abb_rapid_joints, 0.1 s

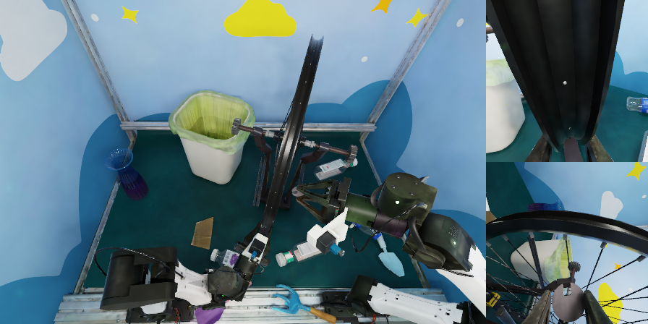R joints 51 51 77 -39 -11 -88, 162 -68 419, 47 85 -24, 20 16 97, 32. L joints -85 89 19 86 -54 20, 167 -4 215, 86 -49 15, -47 -87 -13, 30. Camera -101 86 870, 61 -4 -79, -3 -100 3
T_ROB_R: MoveAbsJ [50.7,50.8,76.5,-38.7,-11.4,-87.7], vmax, fine, tool0;
T_ROB_R: g_MoveTo 31.6;
T_ROB_L: MoveAbsJ [-85.0,88.6,19.3,85.6,-54.0,20.5], vmax, fine, tool0;
T_ROB_L: g_MoveTo 30.1;

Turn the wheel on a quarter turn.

T_ROB_R: MoveAbsJ [52.2,53.1,77.6,-37.0,-11.6,-88.5], vmax, fine, tool0;
T_ROB_R: g_MoveTo 27.4;
T_ROB_L: MoveAbsJ [-84.9,88.6,19.4,85.3,-53.1,20.5], vmax, fine, tool0;
T_ROB_L: g_MoveTo 26.2;
